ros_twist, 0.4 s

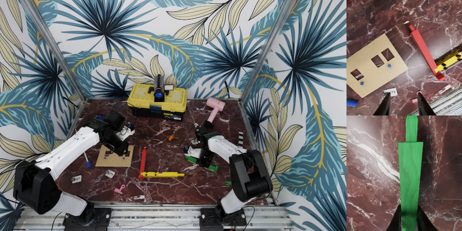R 242 -236 39, -3 -1 -100, 91 -42 -2, 18. L 265 170 144, 11 -16 -98, -54 -84 8, 36. Camera -109 -63 898, 62 -1 -79, 0 -100 2

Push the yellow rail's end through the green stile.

right_twist: {linear: {x: -0.003, y: 0.021, z: -0.003}, angular: {x: 0.01, y: 0.00, z: -0.55}}
right_gripper: {position: 0.004}
left_twist: {linear: {x: -0.045, y: -0.101, z: -0.062}, angular: {x: 0.13, y: 0.20, z: 0.52}}
left_gripper: {position: 0.036}
